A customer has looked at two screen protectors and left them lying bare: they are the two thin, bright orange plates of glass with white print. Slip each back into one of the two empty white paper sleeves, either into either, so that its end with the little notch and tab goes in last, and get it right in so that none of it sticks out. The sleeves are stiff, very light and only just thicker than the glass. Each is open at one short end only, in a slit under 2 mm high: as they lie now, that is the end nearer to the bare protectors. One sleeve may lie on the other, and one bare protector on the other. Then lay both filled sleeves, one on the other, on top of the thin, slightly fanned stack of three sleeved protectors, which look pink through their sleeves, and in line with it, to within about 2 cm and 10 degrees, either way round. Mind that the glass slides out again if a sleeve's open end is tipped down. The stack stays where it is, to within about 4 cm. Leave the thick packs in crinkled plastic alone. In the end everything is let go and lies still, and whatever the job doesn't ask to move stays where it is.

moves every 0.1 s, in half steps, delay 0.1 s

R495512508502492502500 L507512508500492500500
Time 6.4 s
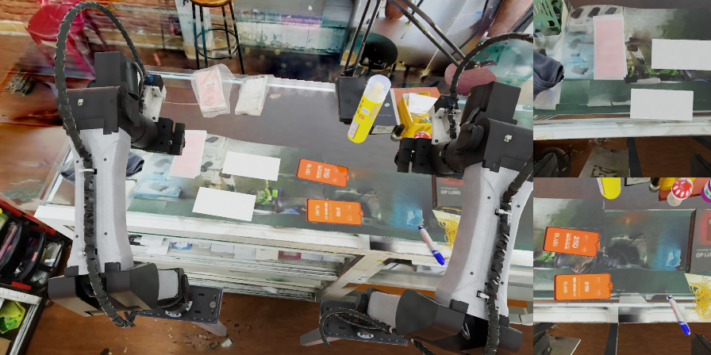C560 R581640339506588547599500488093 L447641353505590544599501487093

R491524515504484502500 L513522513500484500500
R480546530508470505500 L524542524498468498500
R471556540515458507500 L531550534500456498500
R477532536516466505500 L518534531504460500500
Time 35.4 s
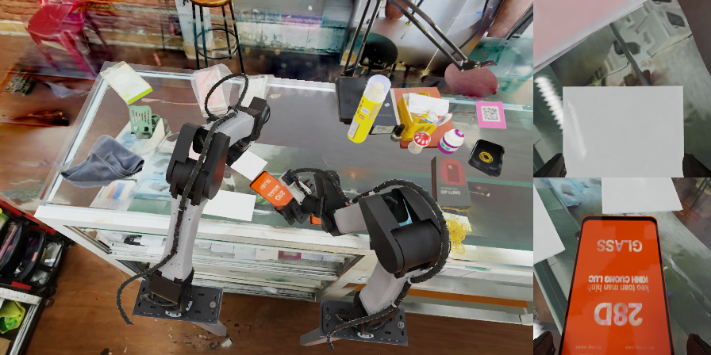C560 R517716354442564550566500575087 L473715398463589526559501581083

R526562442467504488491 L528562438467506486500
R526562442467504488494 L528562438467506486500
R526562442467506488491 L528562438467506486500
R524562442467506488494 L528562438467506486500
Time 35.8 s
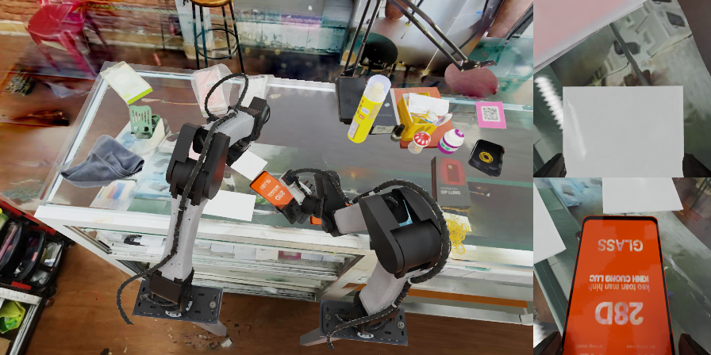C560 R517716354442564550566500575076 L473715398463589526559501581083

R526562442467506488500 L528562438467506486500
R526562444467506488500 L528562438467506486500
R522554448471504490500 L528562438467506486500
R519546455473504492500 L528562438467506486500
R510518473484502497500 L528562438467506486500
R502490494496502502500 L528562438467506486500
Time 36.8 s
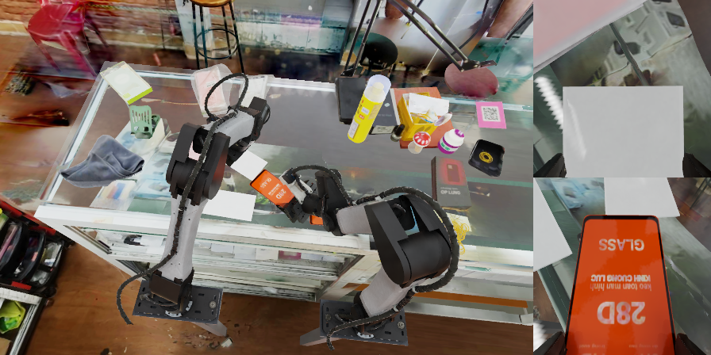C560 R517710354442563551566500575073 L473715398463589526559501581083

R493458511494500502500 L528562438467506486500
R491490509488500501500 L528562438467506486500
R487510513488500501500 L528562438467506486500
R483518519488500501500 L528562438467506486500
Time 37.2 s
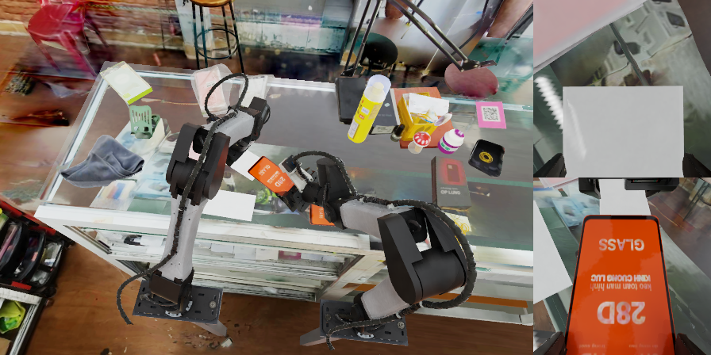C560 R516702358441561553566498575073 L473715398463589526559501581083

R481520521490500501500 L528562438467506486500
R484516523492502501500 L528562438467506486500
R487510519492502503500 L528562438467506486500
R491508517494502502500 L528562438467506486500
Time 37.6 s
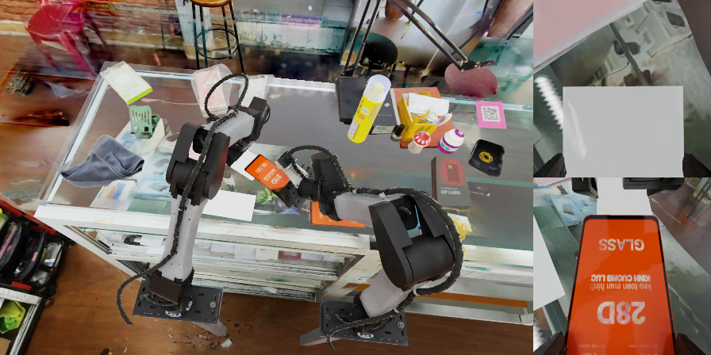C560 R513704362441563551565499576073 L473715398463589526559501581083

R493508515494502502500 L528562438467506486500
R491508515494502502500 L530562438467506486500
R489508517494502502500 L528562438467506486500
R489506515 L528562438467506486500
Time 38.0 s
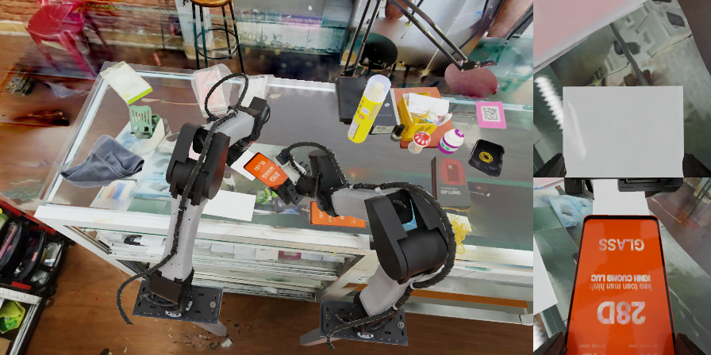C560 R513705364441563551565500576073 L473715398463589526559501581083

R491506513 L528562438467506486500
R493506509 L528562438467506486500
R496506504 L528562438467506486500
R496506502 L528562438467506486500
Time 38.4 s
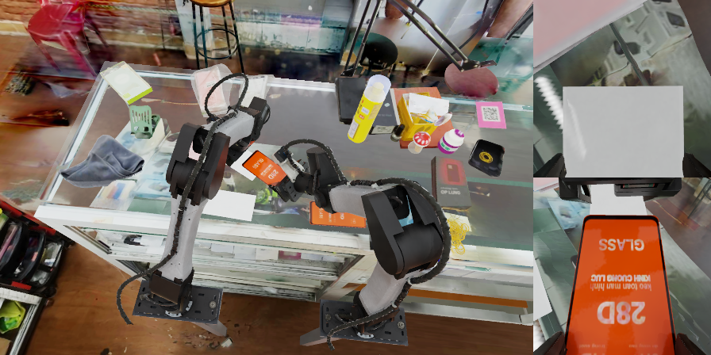C560 R512705366441563551565500576073 L473715398463589526559501581083

R498506502 L528562438467506486500
R498506502 L528562438467506486500
R496504502 L528562438467506486500
R496504502 L528562438467506486500
R496504502 L528562438467506486500
R498504502 L528562438467506486500
R498506500 L528562438467506486500
R498506500 L528562438467506486500
R498506498 L528562438467506486500
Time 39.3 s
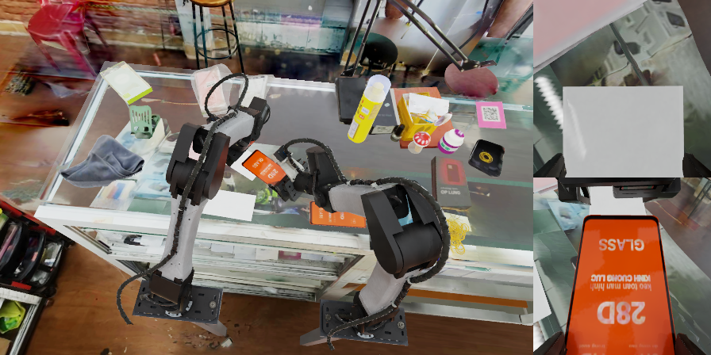C560 R511705366441562551565500576073 L473715398463589526559501581083

R500506498 L528562438467506486500
R500506498 L528562438467506486500
R500506500 L528562438467506486500
R500506500 L528562438467506486500
R500506500 L528562438467506486500
R500506500 L528562438467506486500
R500506500 L528562438467506486500
R500504498 L528562438467506486500
L528562438467506486500
L528562438467506486500
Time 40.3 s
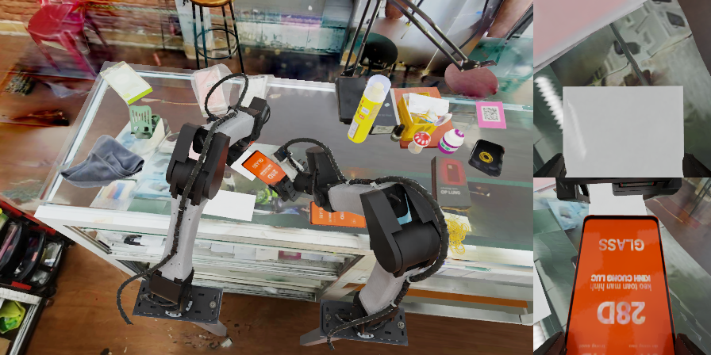C560 R511705366441563550565502576073 L473715398463589526559501581083

L528562438467506486500
L528562438467506486500
R492510505 L528562438467506486500
R485520513502500502500 L528562438467506486500
R477538520504498504500 L528562438467506486500
R474544526508500505500 L528562438467506486500
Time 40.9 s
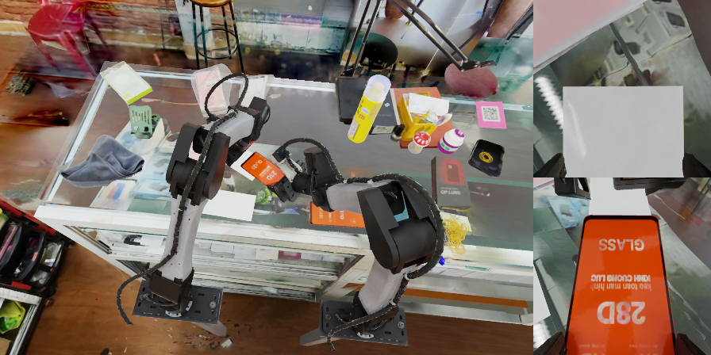C560 R510708366440564548565503576073 L473715398463589526559501581083

R480534526508500505500 L528562438467506486500
R486520523510500505500 L528562438467506486500
R495514512506502504500 L528562438467506486500
R502522500500502500500 L528562438467506486500
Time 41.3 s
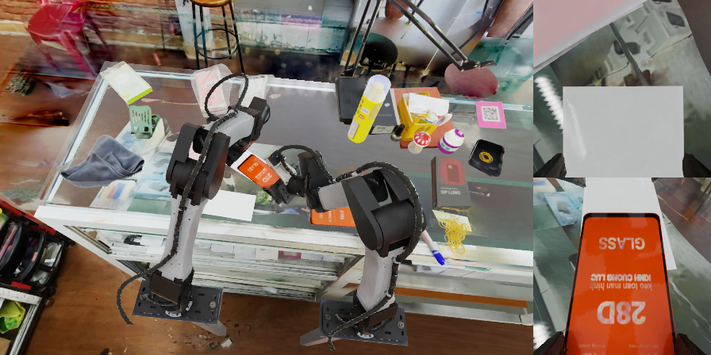C560 R507715369439562549565503576073 L473715398463589526559501581083

R505526492496502498506 L528562438467506486500
R507530487494500496506 L528562438467506486500
R511540479490500495500 L528562438467506486500
R514552473483500491500 L528562438467506486500
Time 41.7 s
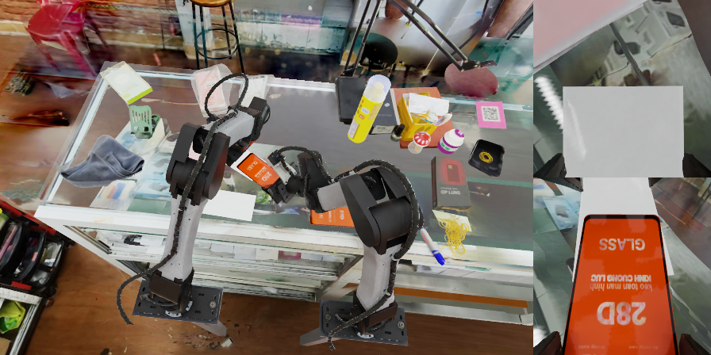C560 R507715370439561550565503576078 L473715398463589526559501581083

R516554469481500491495 L528562438467506486500
R518558465481500489495 L528562438467506486500
R520558465479502489491 L528562438467506486500
R517558463479500491494 L528562438467506486500
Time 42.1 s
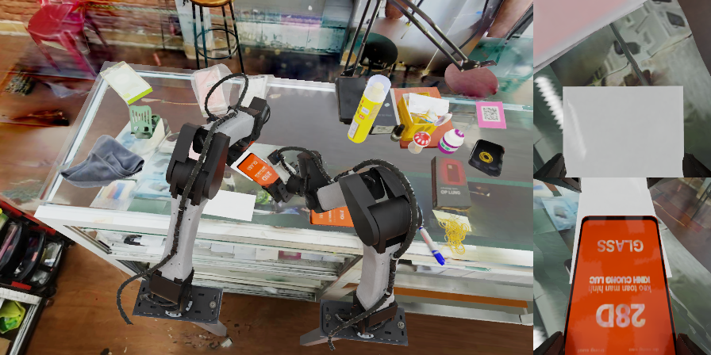C560 R507715371439561551565502576074 L473715398463589526559501581083

R517558463479500491495 L528562438467506486500
R517558461479500491495 L528562438467506486500
R517558461479500491500 L528562438467506486500
R517558461479500489490 L528562438467506486500
R517558461479500489490 L528562438467506486500
R517558461479500491490 L528562438467506486500
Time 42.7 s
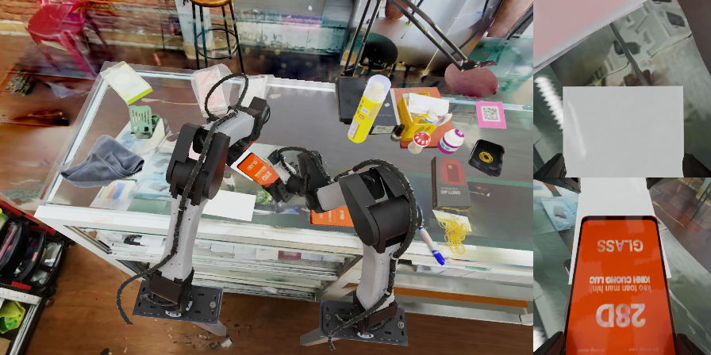C560 R507715371439560551565501576073 L473715398463589526559501581083

R519558461479500491490 L528562438467506486500
R517558461479500489490 L528562438467506486500
R514544469483500493490 L528562438467506486500
R510532477488500495490 L528562438467506486500
R515502479492500499490 L528562438467506486500
R517472481496502500490 L528562438467506486500
R537464461494506500490 L528562438467506486500
R554458446494508500490 L528562438467506486500
R566472437494510500490 L528562438467506486500
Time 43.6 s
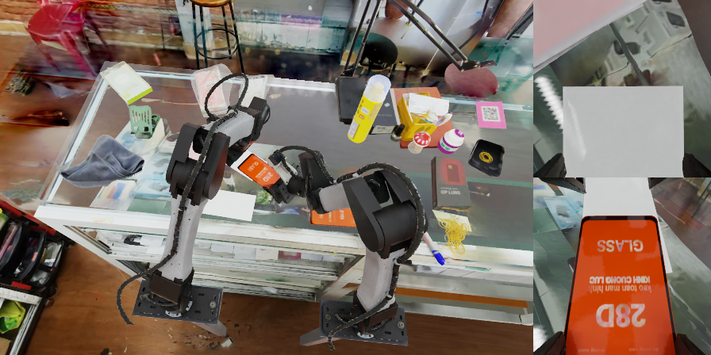C560 R508713368439561551566503576073 L473715398463589526559501581083

R566490443494510500490 L528562438467506486500
R556504448494506500490 L528562438467506486500
R539506459 L528562438467506486500
R530500466498500500490 L528562438467506486500
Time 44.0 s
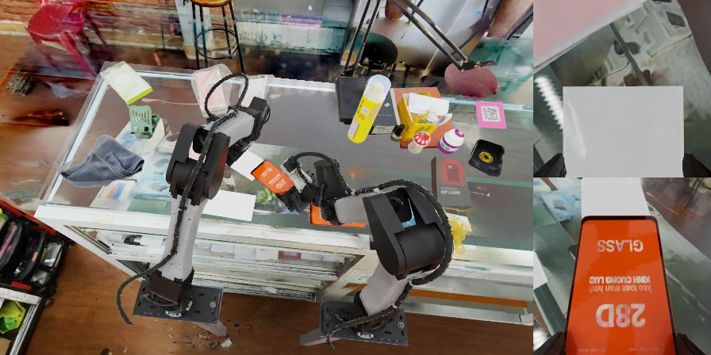C560 R517710361443563552570504571073 L473715398463589526559501581083

R524494470 L528562438467506486500
R524494470502500500490 L528562438467506486500
R524494472 L528562438467506486500
R520496474 L528562438467506486500
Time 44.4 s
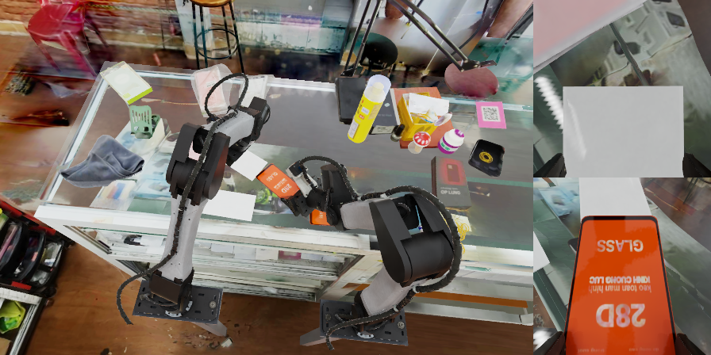C560 R521711357444564552572505570073 L473715398463589526559501581083

R518496477502498500490 L528562438467506486500
R518496477 L528562438467506486500
R516496477 L528562438467506486500
R515496479500498502490 L528562438467506486500
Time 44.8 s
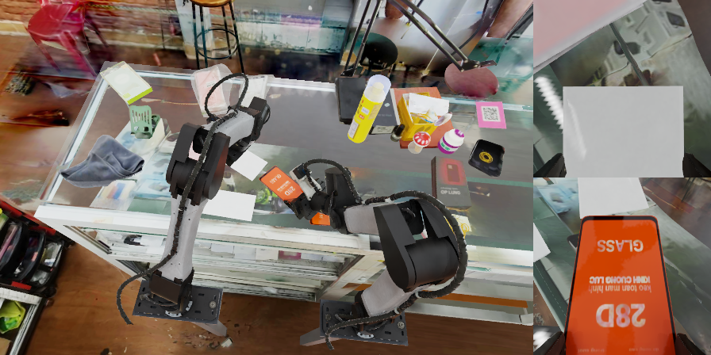C560 R523711355445564553572505569073 L473715398463589526559501581083

R511496481 L528562438467506486500
R507498483 L528562438467506486500
R505498486 L528562438467506486500
R505498486 L528562438467506486500
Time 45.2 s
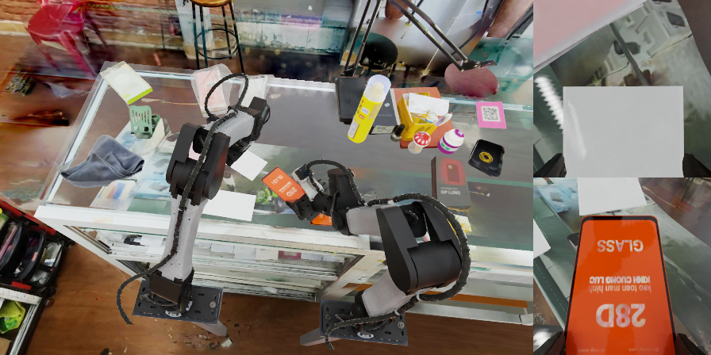C560 R525711354445564553573506568073 L473715398463589526559501581083

R505498486 L528562438467506486500
R505498486 L528562438467506486500
R505498488 L528562438467506486500
R505496488 L528562438467506486500
R503496490 L528562438467506486500
R503496492 L528562438467506486500
R503498492 L528562438467506486500
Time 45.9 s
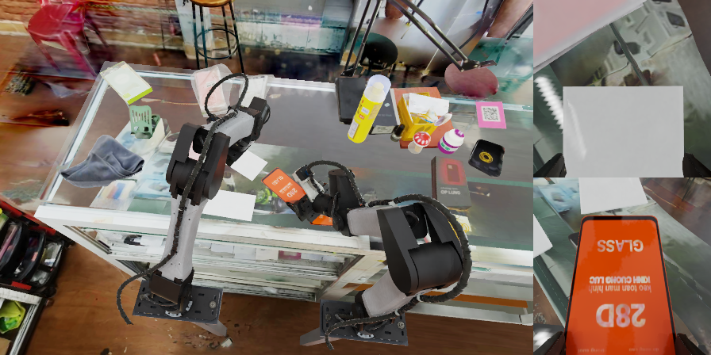C560 R525711354444564553573506569073 L473715398463589526559501581083

R503498492 L528562438467506486500
R503498492 L528562438467506486500
R503498492 L528562438467506486500
R503498492 L528562438467506486500
R503498492 L528562438467506486500
R502498494 L528562438467506486500
L528562438467506486500
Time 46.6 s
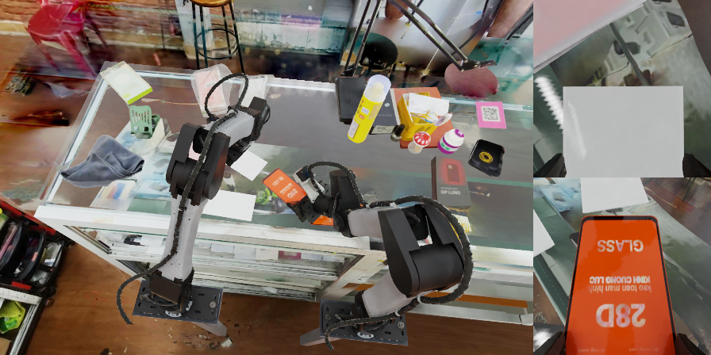C560 R525711353444564553572506569073 L473715398463589526559501581083

L528562438467506486500
L528562438467506486500
L528562438467506486500
R498504502500500498490 L528562438467506486500
R494508504500500496490 L528562438467506486500
R491514509498502494490 L528562438467506486500
R491520513495504492490 L528562438467506486500
R489524517495504490490 L528562438467506486500
R491518519497506492490 L528562438467506486500
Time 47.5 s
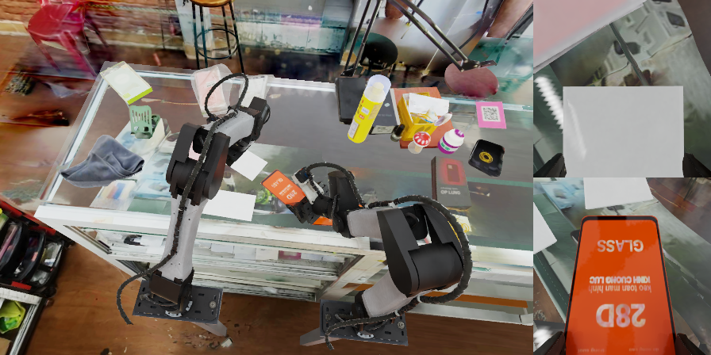C560 R525712352445565551571506570073 L473715398463589526559501581083

R494514523498506494490 L528562438467506486500
R492514523498506494490 L528562438467506486500
R490514523498506494490 L528562438467506486500
R491512519498506496490 L528562438467506486500
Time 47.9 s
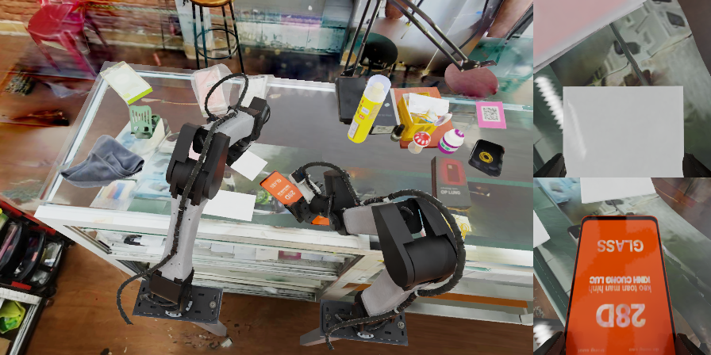C560 R524714353446567551572505570073 L473715398463589526559501581083

R493510517498506496490 L528562438467506486500
R495508516498506496490 L528562438467506486500
R495508516498506498490 L528562438467506486500
R497508512498506498490 L528562438467506486500
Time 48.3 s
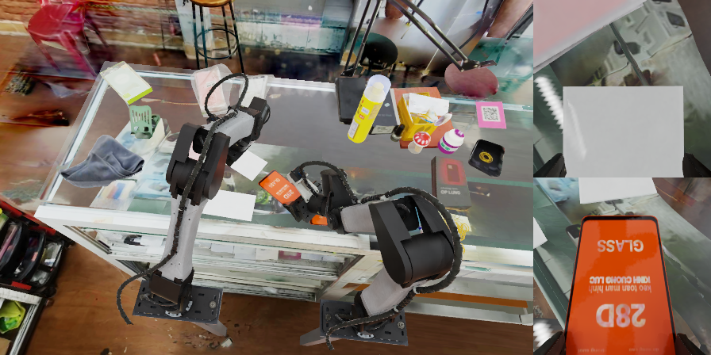C560 R523714354447568551572504569073 L473715398463589526559501581083

R497508512498506498490 L528562438467506486500
R497508512498506498490 L528562438467506486500
R497508512498506498490 L528562438467506486500
R497508512498506498490 L528562438467506486500
R497508512498506498490 L528562438467506486500
R499508510 L528562438467506486500
R502508504 L528562438467506486500
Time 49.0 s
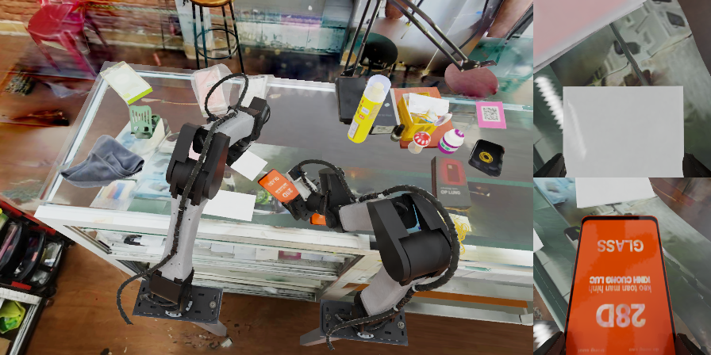C560 R522714356448568552573504569073 L473715398463589526559501581083

R504506500 L528562438467506486500
R504506498 L528562438467506486500
R504506498 L528562438467506486500
R504506498 L528562438467506486500
R504506498 L528562438467506486500
R504506498 L528562438467506486500
R504506498 L528562438467506486500
R502506496 L528562438467506486500
R502506498 L528562438467506486500
R502506496 L528562438467506486500
R502506496 L528562438467506486500
R502506496 L528562438467506486500
R502506496 L528562438467506486500
R502506496 L528562438467506486500
R502506496 L528562438467506486500
R498506498 L528562438467506486500
R494506500 L528562438467506486500
R490506503 L528562438467506486500
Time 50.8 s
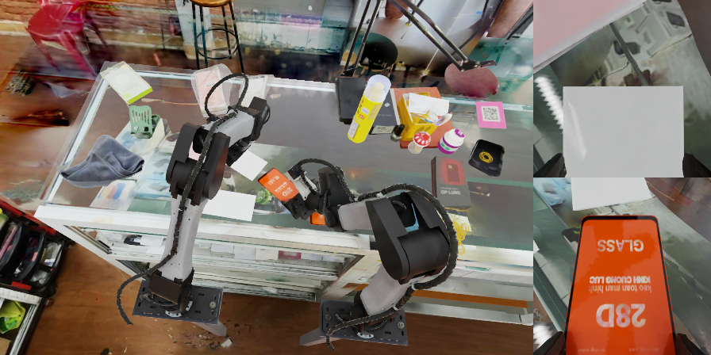C560 R522714356448568552573504568073 L473715398463589526559501581083

R488506503496500500490 L528562438467506486500
R488506501 L528562438467506486500
R488504501 L528562438467506486500
R492504499 L528562438467506486500
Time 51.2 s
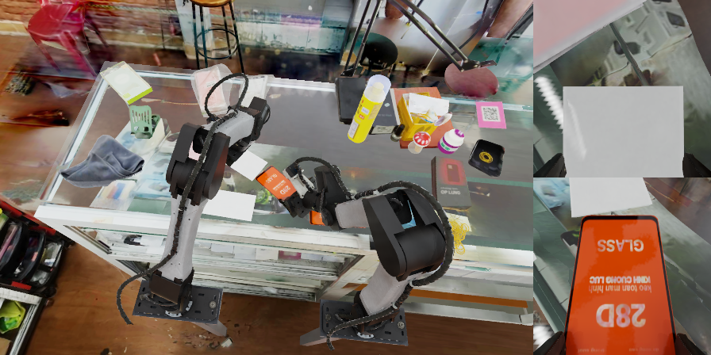C560 R520714358448568553574504568073 L473715398463589526559501581083

R494504498 L528562438467506486500
R494504498 L528562438467506486500
R494504498496498498490 L528562438467506486500
R496504496 L528562438467506486500
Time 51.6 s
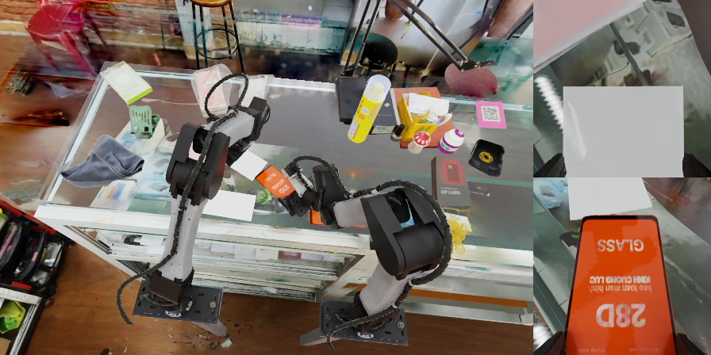C560 R519714359449568553574503567073 L473715398463589526559501581083

R496504496498496498490 L528562438467506486500
R494504496 L528562438467506486500
R494504496 L528562438467506486500
R494504496500494498490 L528562438467506486500
R492502497502494498490 L528562438467506486500
R492502499502494498490 L528562438467506486500
R490500499504494498490 L528562438467506486500
R488498499504494498490 L528562438467506486500
R486498499506492500490 L528562438467506486500
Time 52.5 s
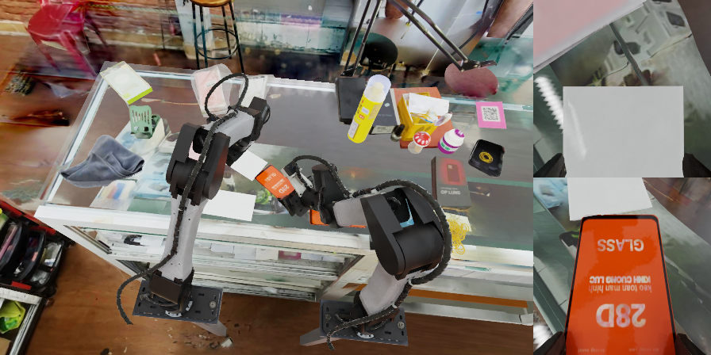C560 R519715359449568553574503567073 L473715398463589526559501581083

R482498501508492499490 L528562438467506486500
R478498502508492501490 L528562438467506486500
R476498502508492501490 L528562438467506486500
R474496500508494503490 L528562438467506486500
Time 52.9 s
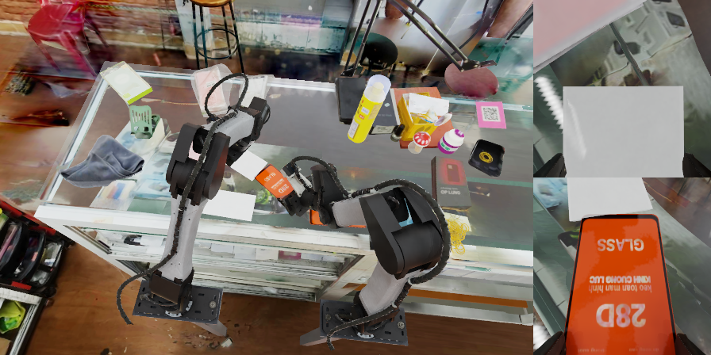C560 R519715359449568553574502568073 L473715398463589526559501581083

R480494499506494504490 L528562438467506486500
R486494499506494504490 L528562438467506486500
R490492499506494504490 L528562438467506486500
R490492499506494504490 L528562438467506486500
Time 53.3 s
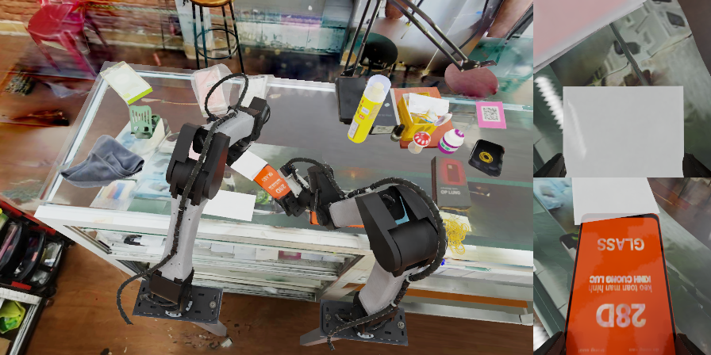C560 R517715359449567554573501568073 L473715398463589526559501581083

R492492499506494504490 L528562438467506486500
R492492499506494504490 L528562438467506486500
R492492499504494504490 L528562438467506486500
R492492499504494502490 L528562438467506486500
R492492499504494502490 L528562438467506486500
R492492499506494502490 L528562438467506486500
R492492499504494504490 L528562438467506486500
R492492499504494504490 L528562438467506486500
R492492499504494504490 L528562438467506486500
R492492499506494502490 L528562438467506486500
R492492499506494502490 L528562438467506486500
R492492499504496504490 L528562438467506486500
R492492499504496504490 L528562438467506486500
R492492499504496504490 L528562438467506486500
R492492499504494502490 L528562438467506486500
R492492499504494502490 L528562438467506486500
R492492499504496502490 L528562438467506486500
R492492499504496504490 L528562438467506486500
R492492499504496504490 L528562438467506486500
R492492499504496502490 L528562438467506486500
R492492499504496502490 L528562438467506486500
R492492499504496502490 L528562438467506486500
R490492499 L528562438467506486500
R490490499 L528562438467506486500
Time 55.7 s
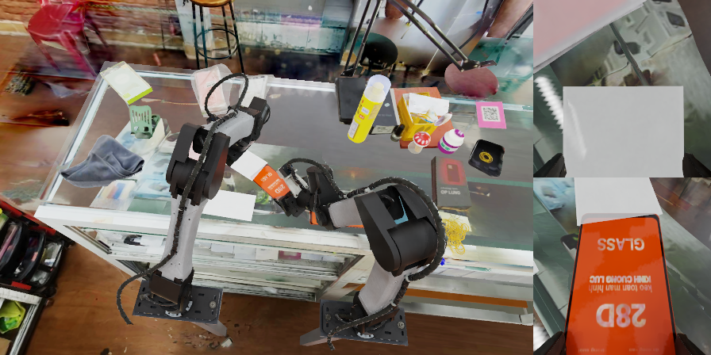C560 R516715359449567553573501569073 L473715398463589526559501581083

R488490497504498500490 L528562438467506486500
R488490499 L528562438467506486500
R486490499502500498490 L528562438467506486500
R486490501 L528562438467506486500
